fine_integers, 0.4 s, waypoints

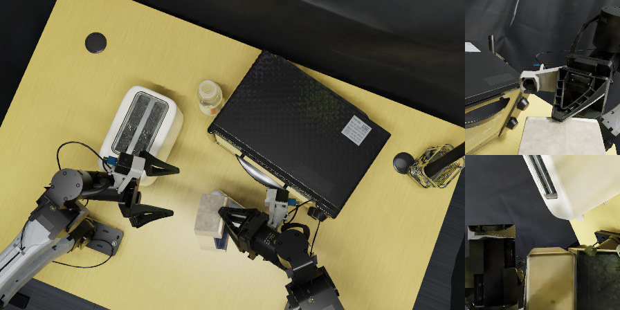R 184 1 286, 15 92 -37, -43 -28 -86, 31. L 191 119 324, 30 -95 1, -85 -26 45, 91. Camera 229 2 1216, 8 3 -100, 37 -93 0
18402,127,28632,-18815,5316,1532,3057,19121,11888,32369,15378,-6473,10890,9132

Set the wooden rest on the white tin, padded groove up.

18080,1331,27856,-20375,4888,-174,0,22691,14604,35517,15352,-6682,10332,9218
